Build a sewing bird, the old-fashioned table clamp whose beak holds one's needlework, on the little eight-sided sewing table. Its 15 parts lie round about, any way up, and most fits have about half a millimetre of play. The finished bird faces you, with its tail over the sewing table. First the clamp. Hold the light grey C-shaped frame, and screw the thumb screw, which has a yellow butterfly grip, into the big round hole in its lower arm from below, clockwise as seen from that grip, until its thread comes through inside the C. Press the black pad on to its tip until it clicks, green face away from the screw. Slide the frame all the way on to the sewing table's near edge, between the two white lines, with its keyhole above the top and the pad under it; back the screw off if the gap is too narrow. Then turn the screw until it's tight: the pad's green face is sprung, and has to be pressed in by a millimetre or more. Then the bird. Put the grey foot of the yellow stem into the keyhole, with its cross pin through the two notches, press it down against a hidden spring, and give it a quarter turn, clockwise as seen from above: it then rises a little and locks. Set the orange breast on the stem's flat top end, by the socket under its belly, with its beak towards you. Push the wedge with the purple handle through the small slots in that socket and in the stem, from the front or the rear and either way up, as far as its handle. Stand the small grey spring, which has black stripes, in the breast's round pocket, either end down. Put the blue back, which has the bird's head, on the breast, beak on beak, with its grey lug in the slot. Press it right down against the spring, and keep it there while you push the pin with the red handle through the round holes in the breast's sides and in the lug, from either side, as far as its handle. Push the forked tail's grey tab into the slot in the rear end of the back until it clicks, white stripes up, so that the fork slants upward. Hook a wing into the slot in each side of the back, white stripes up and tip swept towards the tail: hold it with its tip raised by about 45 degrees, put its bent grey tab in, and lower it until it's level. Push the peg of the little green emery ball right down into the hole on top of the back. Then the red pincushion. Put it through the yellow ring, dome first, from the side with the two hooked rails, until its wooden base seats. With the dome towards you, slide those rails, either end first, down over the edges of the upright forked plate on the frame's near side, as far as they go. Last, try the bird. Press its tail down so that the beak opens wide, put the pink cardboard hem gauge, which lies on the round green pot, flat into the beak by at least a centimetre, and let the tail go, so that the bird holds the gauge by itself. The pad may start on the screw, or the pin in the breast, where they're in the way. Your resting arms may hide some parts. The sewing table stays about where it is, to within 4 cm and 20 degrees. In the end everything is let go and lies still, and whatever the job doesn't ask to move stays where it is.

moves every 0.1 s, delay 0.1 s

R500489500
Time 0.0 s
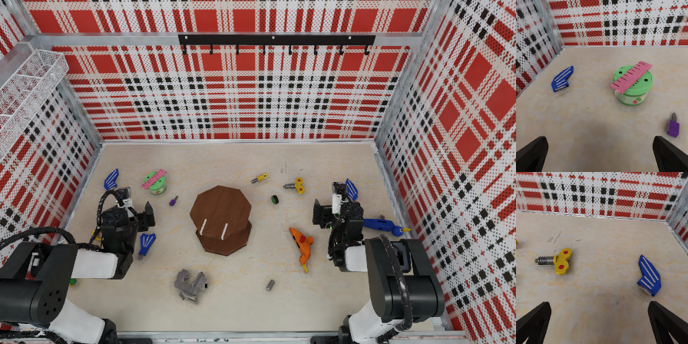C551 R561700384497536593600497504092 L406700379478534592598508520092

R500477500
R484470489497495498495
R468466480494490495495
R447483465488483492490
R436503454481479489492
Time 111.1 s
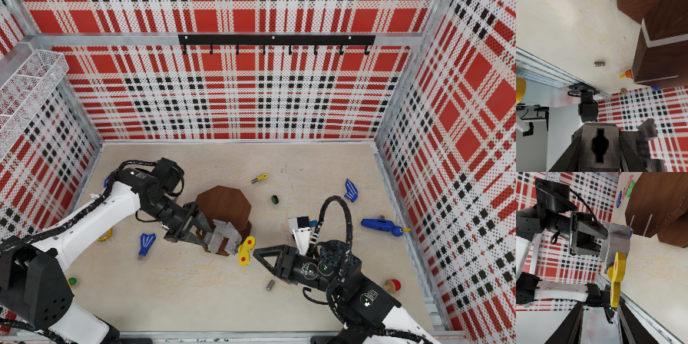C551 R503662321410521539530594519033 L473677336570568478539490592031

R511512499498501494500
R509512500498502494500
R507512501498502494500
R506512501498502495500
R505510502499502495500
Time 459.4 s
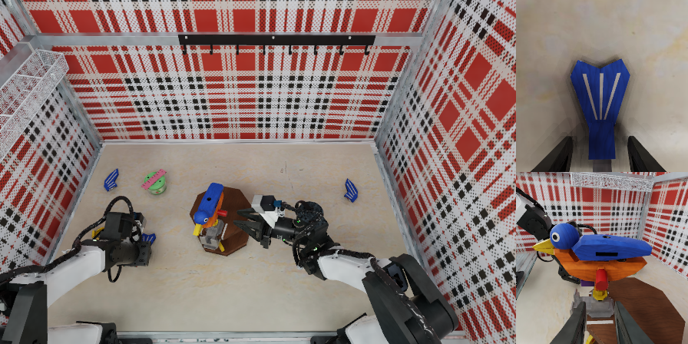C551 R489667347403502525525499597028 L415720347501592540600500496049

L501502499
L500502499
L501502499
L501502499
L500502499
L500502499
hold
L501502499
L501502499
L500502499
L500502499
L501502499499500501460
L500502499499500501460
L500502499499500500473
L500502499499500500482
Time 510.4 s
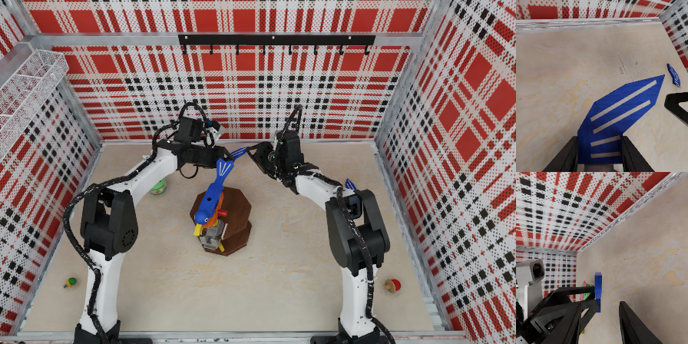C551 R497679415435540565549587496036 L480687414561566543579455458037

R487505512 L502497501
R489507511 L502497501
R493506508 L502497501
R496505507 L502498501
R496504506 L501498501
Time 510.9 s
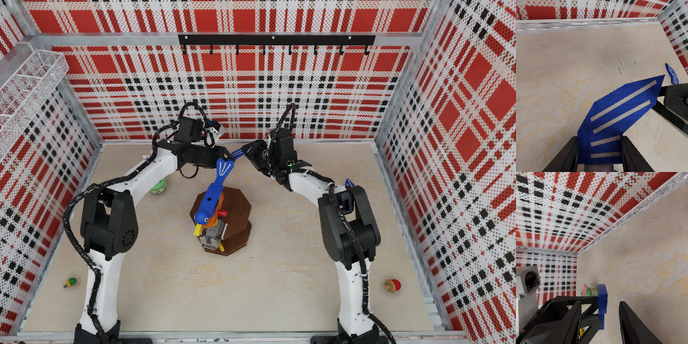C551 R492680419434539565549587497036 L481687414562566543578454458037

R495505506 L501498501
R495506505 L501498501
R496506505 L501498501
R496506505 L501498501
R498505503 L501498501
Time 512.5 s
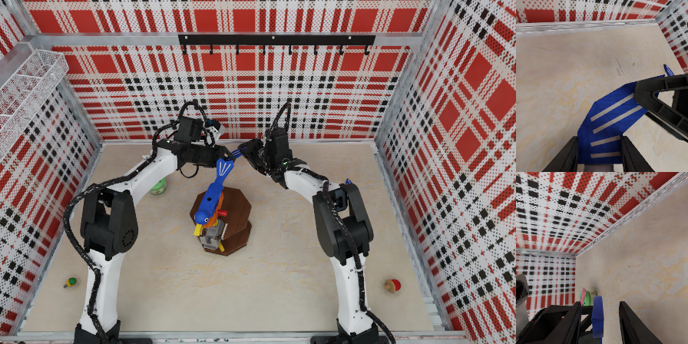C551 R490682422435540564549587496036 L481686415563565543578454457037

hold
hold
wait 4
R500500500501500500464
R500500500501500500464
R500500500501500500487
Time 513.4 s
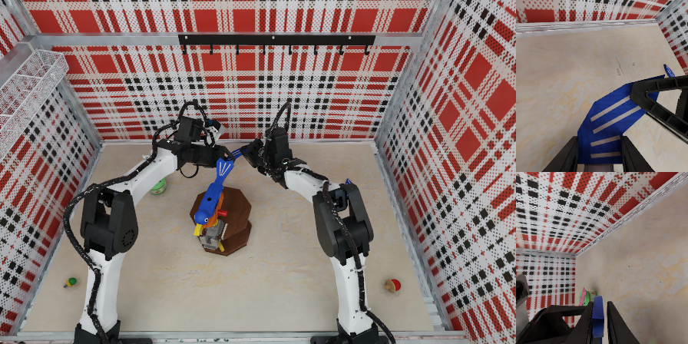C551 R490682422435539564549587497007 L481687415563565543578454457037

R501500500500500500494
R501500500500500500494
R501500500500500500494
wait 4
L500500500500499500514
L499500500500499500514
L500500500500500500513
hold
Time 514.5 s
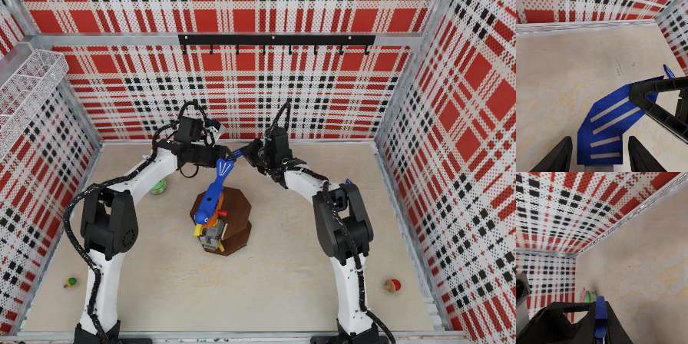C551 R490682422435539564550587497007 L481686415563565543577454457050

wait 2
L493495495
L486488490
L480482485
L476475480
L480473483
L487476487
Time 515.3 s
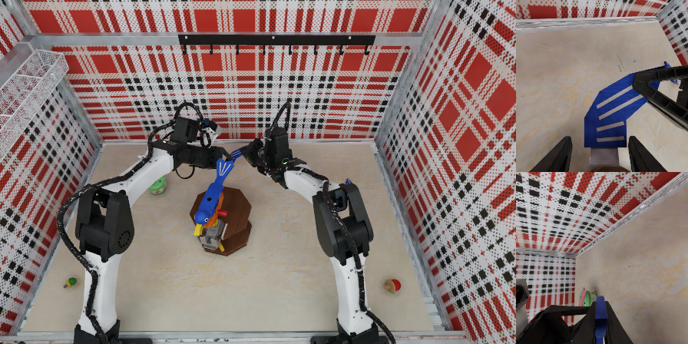C551 R490682422435539564550587497007 L477683413562565543578454457050

L494486488
L495495488
L496496489
L496496489
L497495489
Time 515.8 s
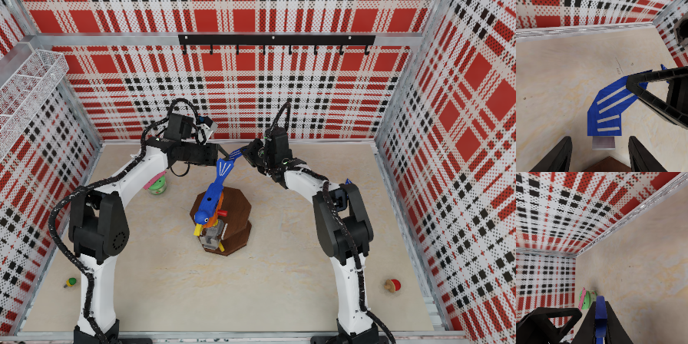C551 R490682422435539564550587497007 L476681413563564544578454456050

L496494490
L496494490
L496494490
L497494490
L497494490
L497494491
L498492494
L499494497
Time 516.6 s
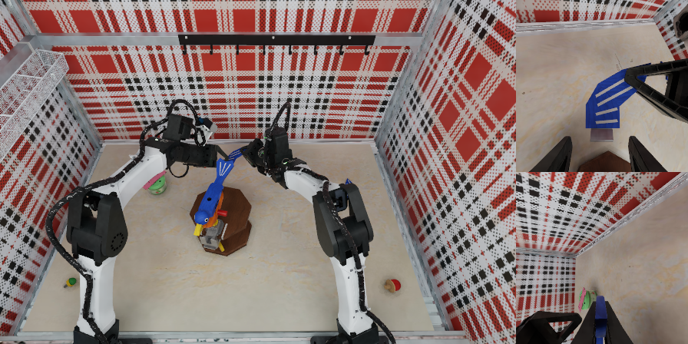C551 R490682422435539564550587497007 L475681410563565543577454457050

L499498498
hold
hold
hold
hold
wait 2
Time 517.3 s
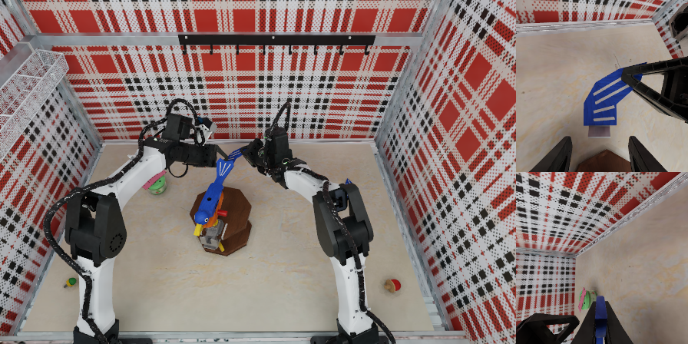C551 R490682422435540564550587497007 L475680410563565543577454457050

hold
hold
hold
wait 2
R502492490506496497494 L496497500506502500500
R505485480512492493494 L493493499513506500500
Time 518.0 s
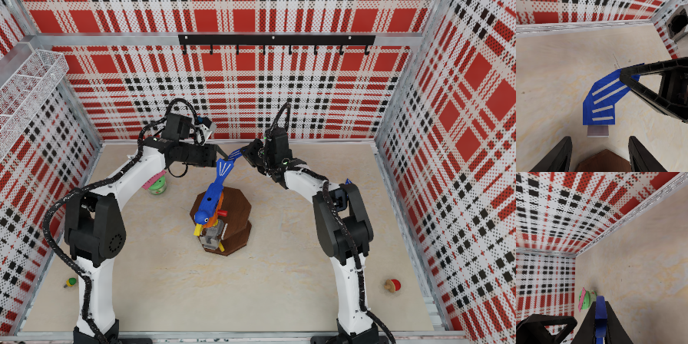C551 R490683421435540564550586497007 L475680409563565542577454456050

R509468463523485488494 L487485501524511500492
R509442454535478486494 L483474506534514498492
R509424449544473485494 L480465508543518498489
R509420449548471484494 L481459508549521497493
R510428447547471482494 L485452502553524498500
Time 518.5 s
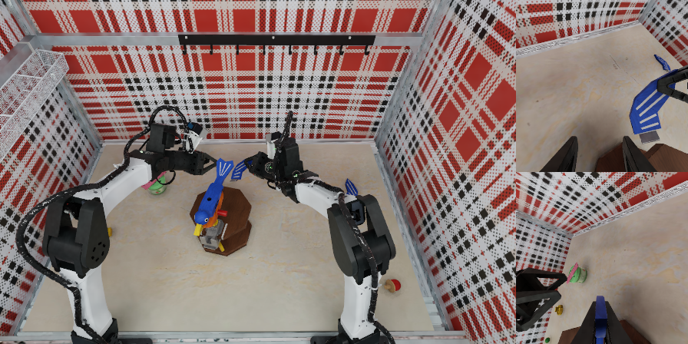C551 R495673402428536559562571533007 L466678406570551549568470433037

R509439445545471480494 L488448494555525498500
R507447447542471480494 L496438476555525498500
R504454449539472480494 L503429460554525498500
R500461454535474480494 L509423446550523498500
R496467457532475481494 L511420439547521498500
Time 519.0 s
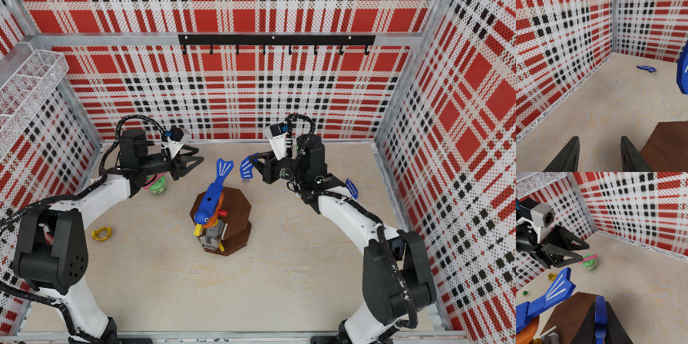C551 R498652384417525550555528579007 L462659396585520548546515412037

R492466461531476481494 L512425436544520498500
R489460464532476482494 L513432436541519499500
R485453465534474482494 L515439436538519499500
R480451463535473481494 L515443436535518500500
R477452462536471480494 L521460457525513500500
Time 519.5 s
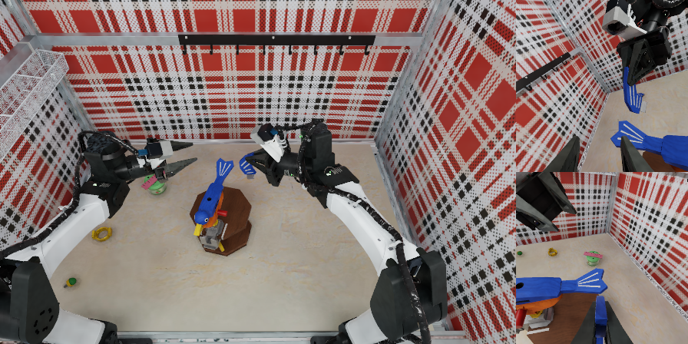C551 R494637374411528537533481593007 L466630370595497530526559423037

R476458463535471479494 L527476479516508500500
R477470467532473478494 L526493499506503500500
R478480469528475477494 L521499511
R484490473522479480494 L512501516
R489496478517483482494 L507502517499497499500
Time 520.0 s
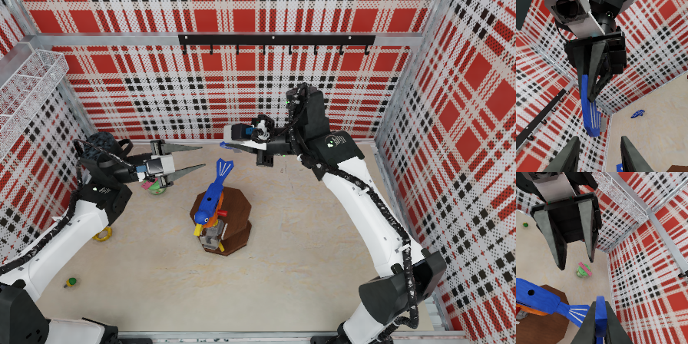C551 R484616364409533523496436576007 L474623361598493519518570431037

R497507485508490487494 L504503516498497500500
R500511490502494491494 L504502515498497500500
R502514493498497494494 L503501514498497499500
R500509495497498496494 L503502514498497499500
R499506497498499498494 L503502514497497499500
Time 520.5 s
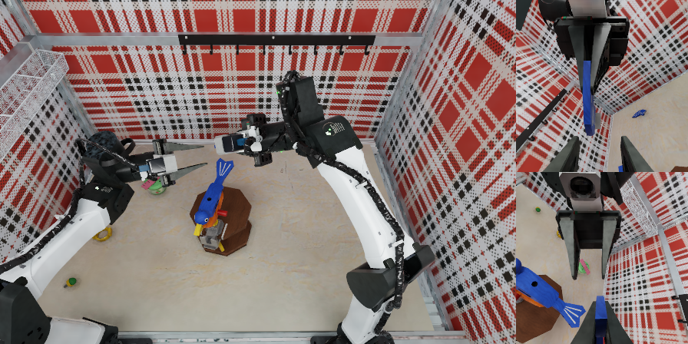C551 R484617361411541520483430570007 L474623361598493520519571432037

R499504497498499498494 L503502514497497499500
R498503497 L503502514497497499500
R498503497 L504503513497497500500
R498502497 L503503513497498500500
R498502497 L503502511
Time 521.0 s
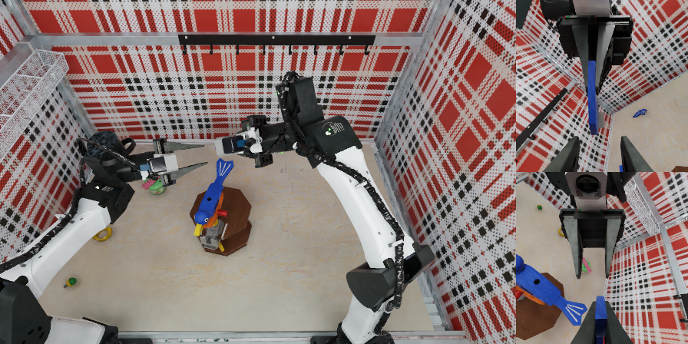C551 R484618361411542520483430570007 L475624362598493521519570431037

R498501497 L503501509
R498501497 L502501508
R498501497 L502501508
R498501497 L502502508
R498501497 L502502508
R498501497 L502502508
R498501497 L502502508
R498501497 L502502508
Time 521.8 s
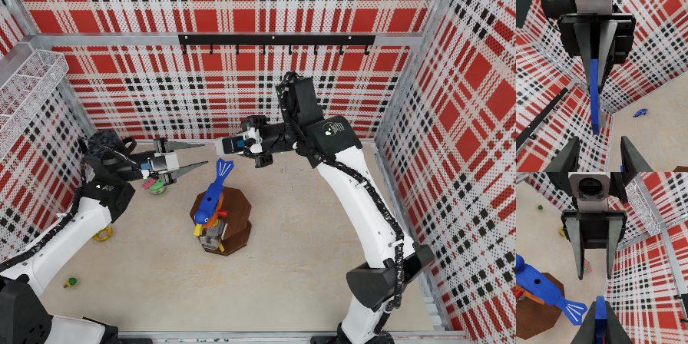C551 R484618361411542520483431570007 L475623363598493521519570432036

R498501497 L502502507
R498501498 L502502505
R498500498 L501501502
R499500498
hold
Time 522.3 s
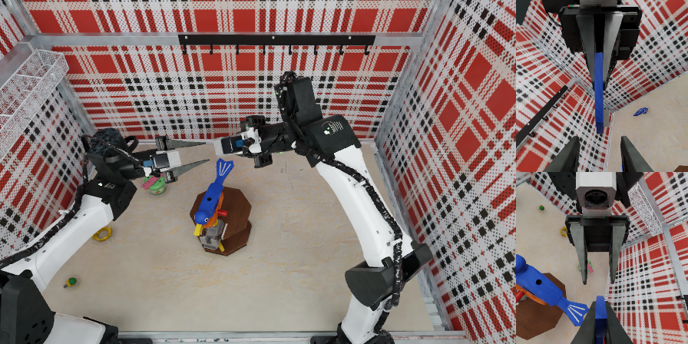C551 R483618360412543519482432571007 L475624365597494522520569431036

hold
hold
L507500503
L514501506499502500500
L518501507
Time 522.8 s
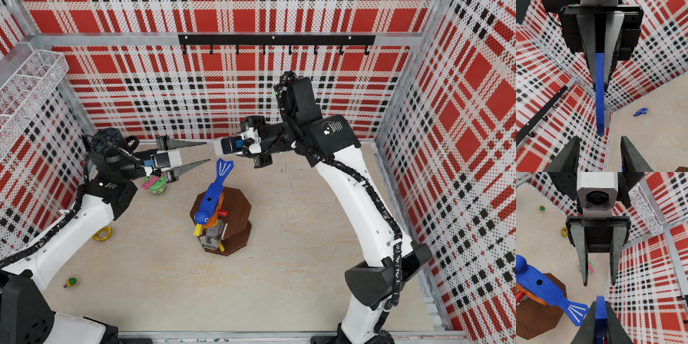C551 R483618360412543519482432571007 L477624365598493521519569430036

L516502507
L511501505
L509499504
L508499504
L508500503
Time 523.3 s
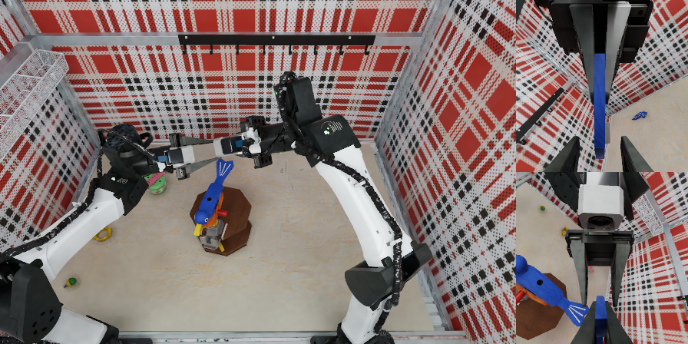C551 R483618360412543519482432571007 L483624367598494520518568429036

L507500503
L507500503
L508500503
L505500503
L503501502
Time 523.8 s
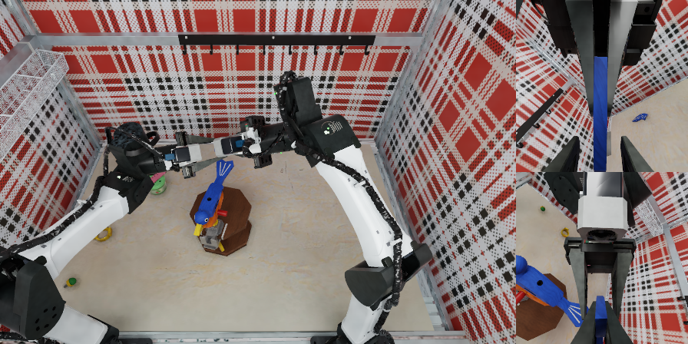C551 R483618360411543518481432571007 L486624367598494520519567429036

L500501502
hold
hold
L500500501501500500464
L500500501501500500464
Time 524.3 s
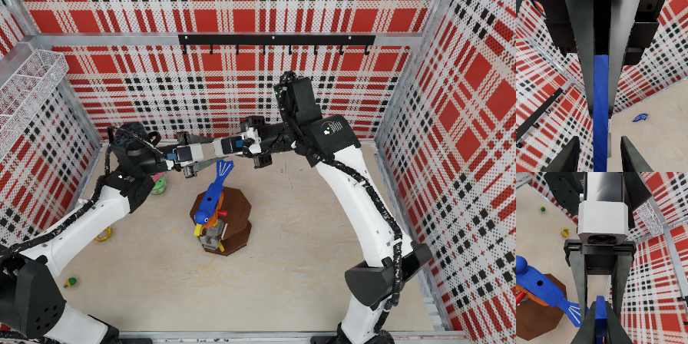C551 R483618360411543518481432571007 L486624367598494520519567429014

L500500501501500500487
L500500501501500500494
L500500501500500500494
L500500501500500500494
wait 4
R500500500500500500514
R500500500500500500514
R500500500500500500511
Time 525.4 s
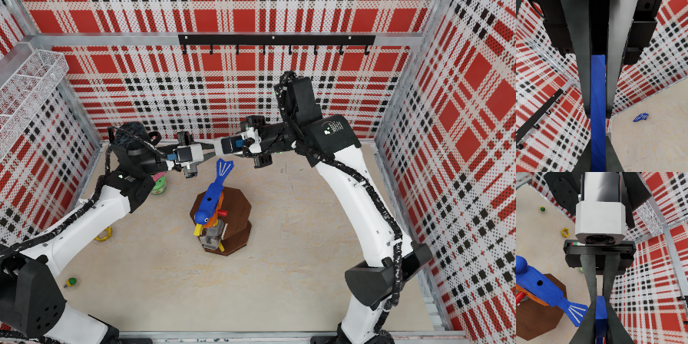C551 R483618360411543518482432571019 L486624368598494520518568429007

hold
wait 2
R507497499
R513494497
R518492497
R516494498
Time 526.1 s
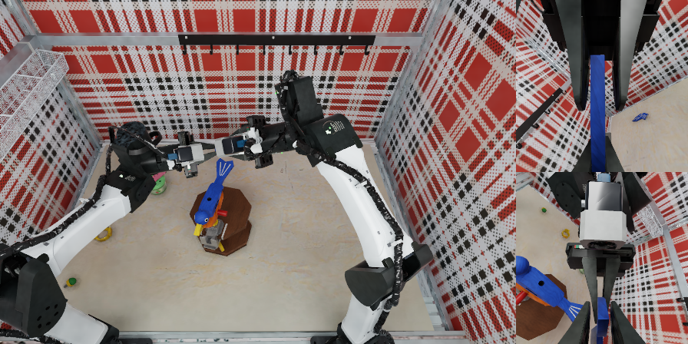C551 R485617359411542517481431570020 L486624368598494520518568429007

R515495497
R513497496
R513496497
R514494497
R514493496
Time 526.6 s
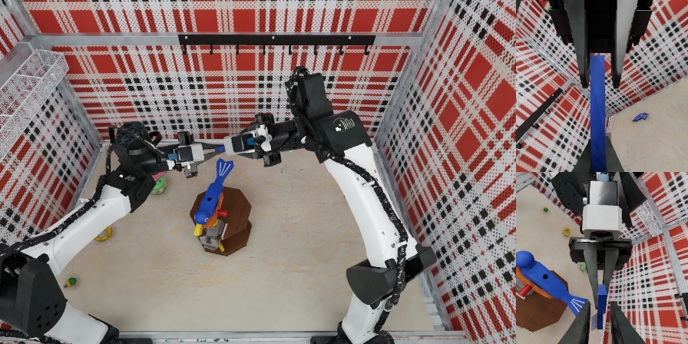C551 R489615359411543517481432571020 L486624368598494520518568429007

R513494496
R512496497
R509498497
R507499498
R505500499
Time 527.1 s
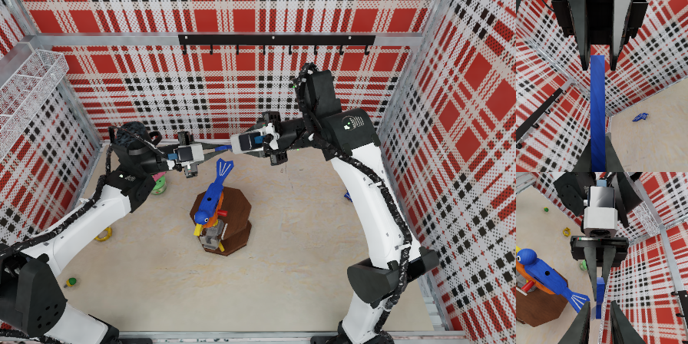C551 R491614358411542517481431570020 L486624368598494520518568429007

R505499499
R505499500
R505499500
R505499500
R505499500
R505499500
R505499500
R505499500
R504499500
R503499499
R502498498
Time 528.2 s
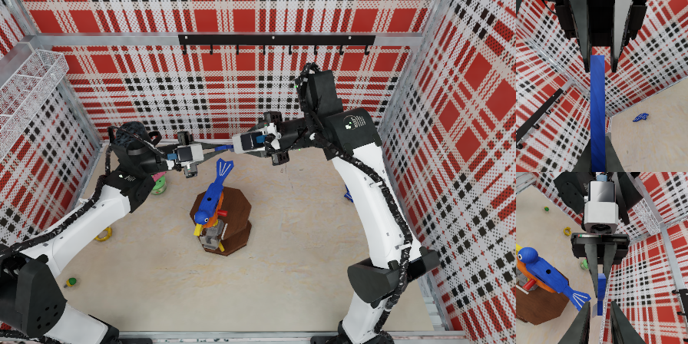C551 R492614358411543518481432571020 L486624368598494520518568429007

R501498498
R501498498
R501498498
R501498498
R501498498
R501498498
R501498498
R501498498
R501498498
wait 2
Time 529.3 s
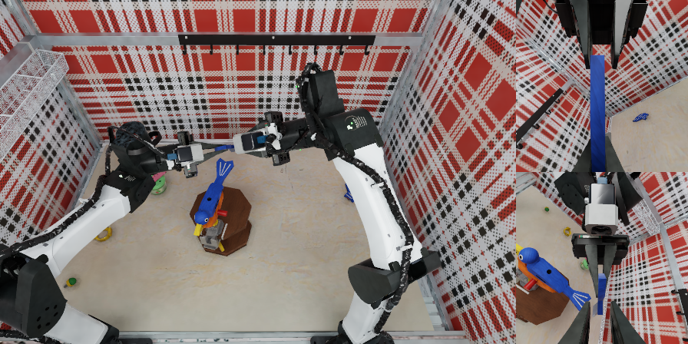C551 R492613358411542518481432570020 L486624368598494520518568429007

hold
R500502501
R500502501
R499507501492502501500 L495505500493497499494
R499513501484505501500 L490510500486494497494
R498521501471509502500 L482516498474489495494
R498526501462512503500 L476518498466485492494
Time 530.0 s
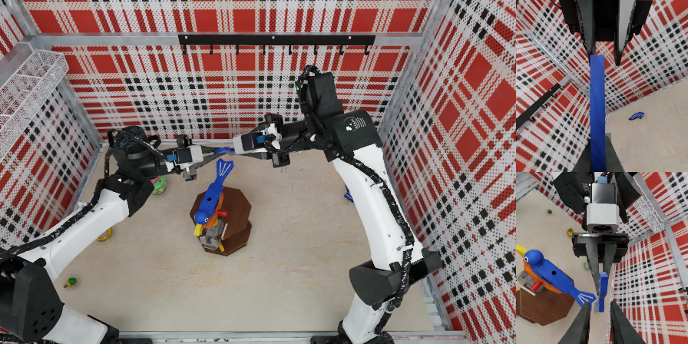C551 R492617357412545515483440579020 L484628366597496524522559422007

R497529500456515504500 L471519500461482491494
R497528500453516505500 L469521503457480490494
R497526500453517505500 L470525505454480490494
R496523500453517506500 L470530505452480490494
R496524500453517506500 L469534504451480490494
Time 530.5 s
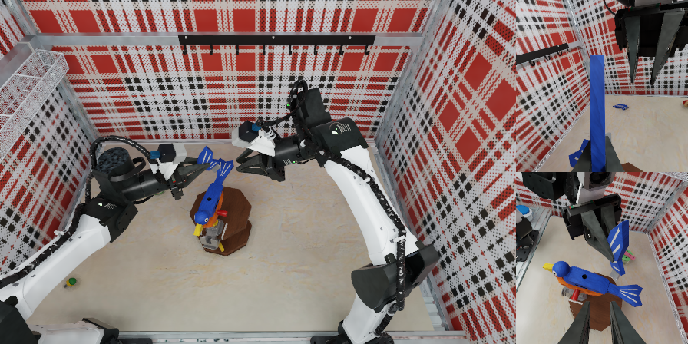C551 R492631357413549505502493600020 L473634364588503547546513412007

R496523500452517506500 L469536503450480491494
R496522500452517506500 L469537502451480491494
R495522500453517505500 L470538501451481491494
R495522500453517505500 L471538499451481491494
R494521500453517506500 L471535497452481491494
